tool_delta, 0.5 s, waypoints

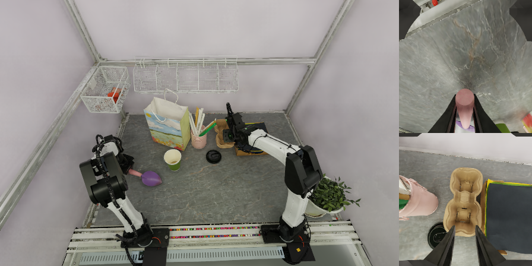R 162 744 583, -10 78 62, 99 0 15, 36. L -374 841 415, 3 100 7, 35 -8 93, 26. Camera 875, 0 78 63, 100 0 0

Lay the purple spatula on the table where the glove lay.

R507502511499501500499 L481477514508492496495
